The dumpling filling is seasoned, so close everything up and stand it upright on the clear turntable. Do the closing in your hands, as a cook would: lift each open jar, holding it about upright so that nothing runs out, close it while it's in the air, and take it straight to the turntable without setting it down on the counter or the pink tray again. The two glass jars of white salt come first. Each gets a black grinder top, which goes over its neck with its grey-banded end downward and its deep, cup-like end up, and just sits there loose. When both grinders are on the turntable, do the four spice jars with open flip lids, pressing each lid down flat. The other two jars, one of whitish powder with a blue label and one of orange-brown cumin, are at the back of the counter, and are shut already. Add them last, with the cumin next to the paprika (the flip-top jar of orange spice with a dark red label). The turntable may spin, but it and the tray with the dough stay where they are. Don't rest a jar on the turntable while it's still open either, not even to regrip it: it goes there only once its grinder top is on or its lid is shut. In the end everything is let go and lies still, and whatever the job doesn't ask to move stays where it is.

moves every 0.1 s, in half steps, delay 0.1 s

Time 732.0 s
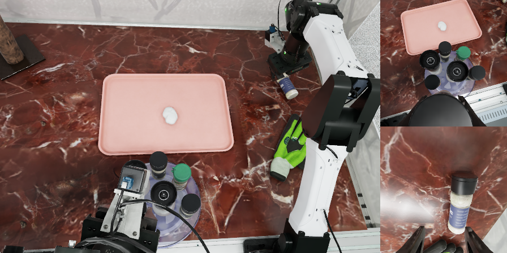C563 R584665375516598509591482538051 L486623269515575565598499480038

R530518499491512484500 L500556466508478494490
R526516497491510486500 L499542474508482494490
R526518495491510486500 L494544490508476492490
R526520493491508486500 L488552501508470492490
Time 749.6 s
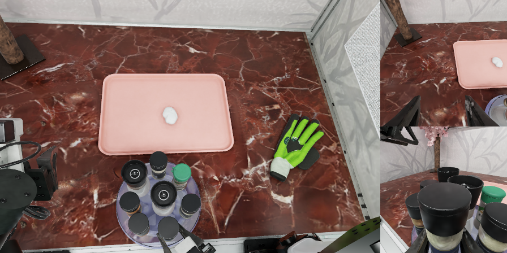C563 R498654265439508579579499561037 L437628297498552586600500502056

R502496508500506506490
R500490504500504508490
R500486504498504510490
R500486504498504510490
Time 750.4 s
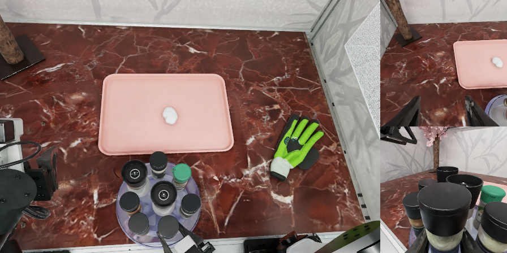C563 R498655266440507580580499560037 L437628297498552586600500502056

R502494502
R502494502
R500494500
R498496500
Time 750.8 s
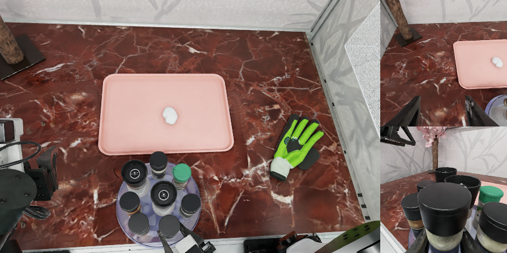C563 R499655266441506581581500559037 L437628297498552586600500502056

R498496500
R498498498
R498498500
hold
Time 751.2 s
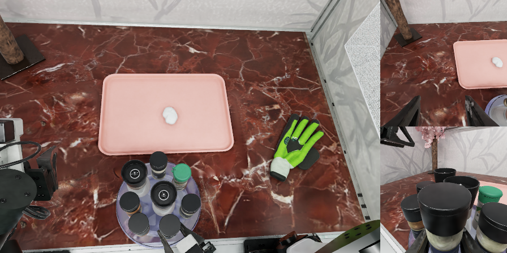C563 R499654266441506581581501559037 L437628297498552586600500502056

hold
hold
R496514500498498504490
R494528500496498510490
R496546500498498506490
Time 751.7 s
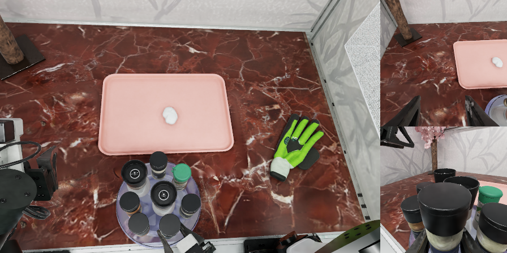C563 R498655266442506581581503558037 L437628297498552586600500502056

R500554500500498500490
R502538500500496500490
R502524500500496498490
R504510500500496498519
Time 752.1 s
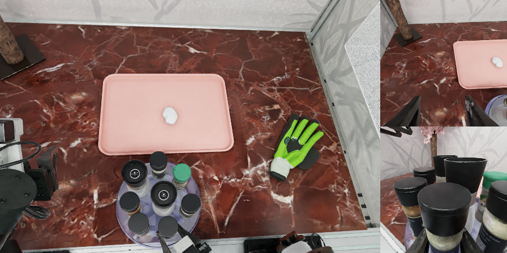C563 R498663266442506581581501558037 L437628297498552586600500502056

R504502502502498496519
R506506502502498494517
R506508502502498494500
R514504491502492494500
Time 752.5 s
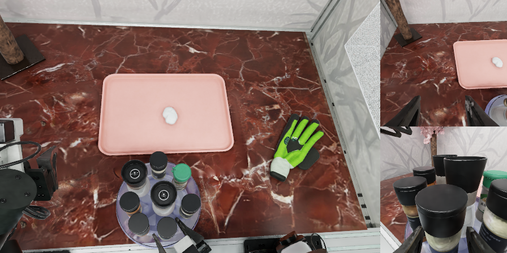C563 R498663266442506581581502558055 L437628297498552586600500502056

R523498481504488492500
R533492472504482490500
R536488464504480492500
R537492470506480490500
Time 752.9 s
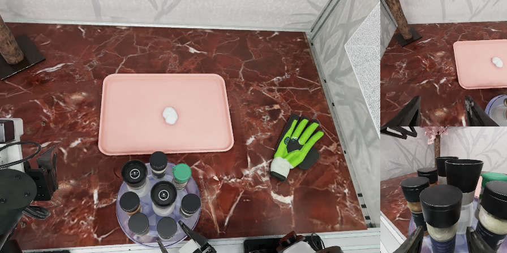C563 R500661263437506578578502563055 L437628297498552586600500502056

R531502481509486488500
R527506487509488488500
R521504487506490492500
R519500485504490494500
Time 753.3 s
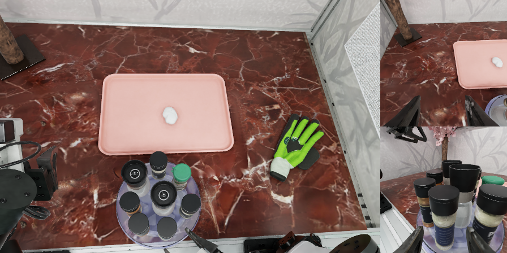C563 R504658259431506572573500569055 L437628297498552586600500502056

R517500487504490494500
R517502489504490494500
R516506493504492492500
R512508495504494494500
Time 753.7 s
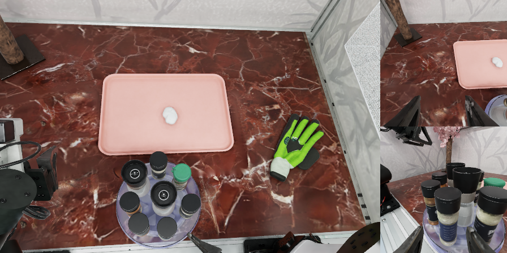C563 R505656256428506569569502572055 L437628297498552586600500502056

R506506494502494496500
R504510496502496494500
R504510498502496494500
R504510498502496494500
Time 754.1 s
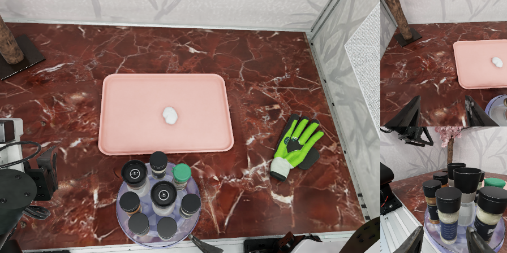C563 R505656256427506568568503573055 L437628297498552586600500502056

R502510496502496496500
R502510496504496496500
R502510496504496496500
R502508496504496496500
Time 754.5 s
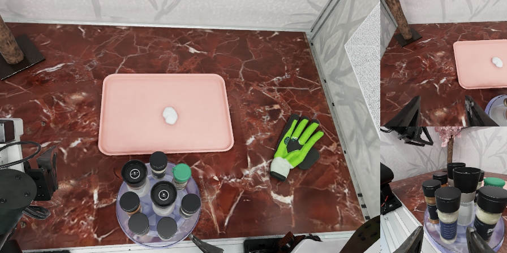C563 R506656256427506568568502573055 L437628297498552586600500502056

R504504498
hold
hold
hold
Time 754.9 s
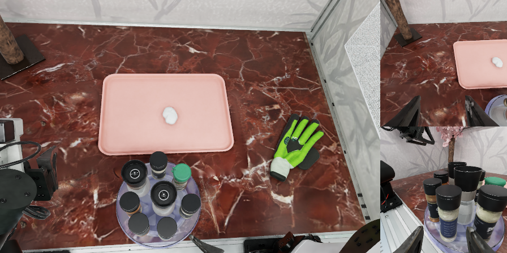C563 R506657255426506567567501574055 L437628297498552586600500502056

hold
hold
hold
hold
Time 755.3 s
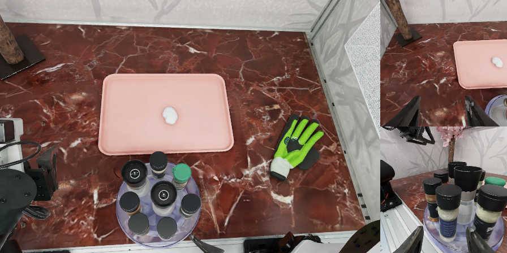C563 R506657255426506567567501574055 L437628297498552586600500502056

hold
hold
hold
hold
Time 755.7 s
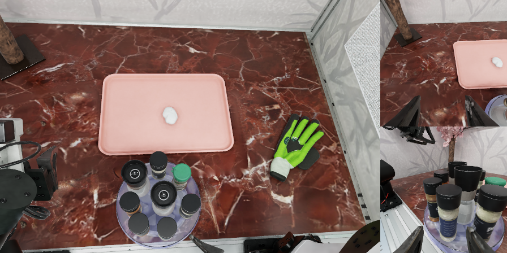C563 R506657255426506567567501574055 L437628297498552586600500502056

hold
hold
hold
hold
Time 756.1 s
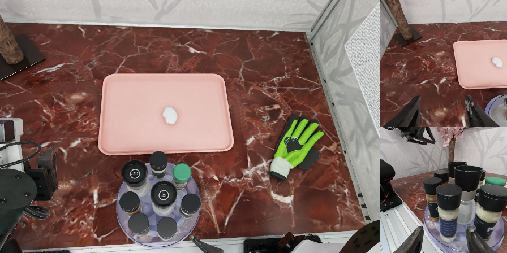C563 R506657255426506567567501574055 L437628297498552586600500502056

hold
hold
hold
hold
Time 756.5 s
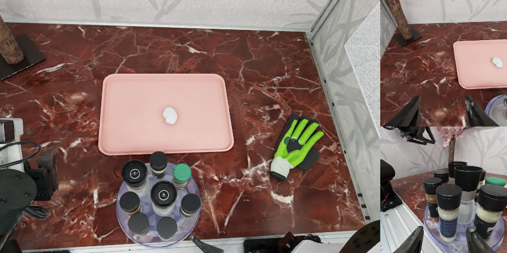C563 R506657255426506567567500574055 L437628297498552586600500502056

done
